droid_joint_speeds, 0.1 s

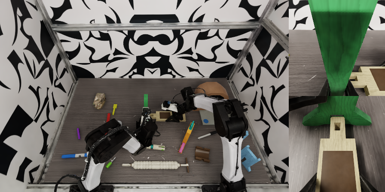R joints 15 127 85 -32 -43 -68, 410 -77 29, 2 70 -71, 100 -2 1, 60. L joints -48 115 43 52 -46 -16, 383 53 75, 97 -1 -26, -1 -100 0, 20. Camera -126 59 882, 63 0 -78, 0 -100 0

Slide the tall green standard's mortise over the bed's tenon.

[0.01, 0.01, 0.01, 0.00, 0.00, 0.01, 0.49, 0.00, 0.00, 0.00, 0.00, 0.00, 0.00, 0.94]
